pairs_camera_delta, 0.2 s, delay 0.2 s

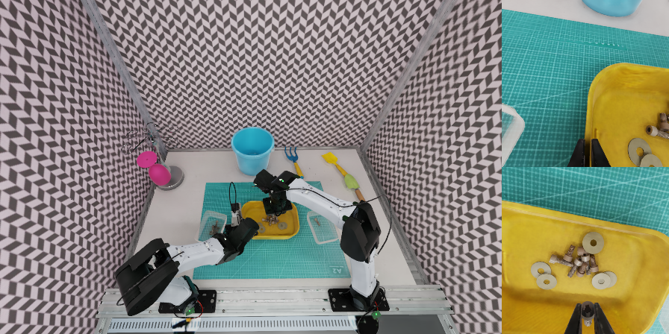R 102 185 847, 2 52 85, 98 -18 9, 12. L -40 229 868, 6 -22 97, 98 -15 -9, 7. Camera 882, -2 -63 -78

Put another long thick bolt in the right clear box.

R: position x=-1 y=-3 z=-6 rotation rx=+0.0 ry=-1.2 rz=+0.3 grip=-4 | L: position x=+0 y=+0 z=+0 rotation rx=+0.0 ry=-0.1 rz=+0.1 grip=-5
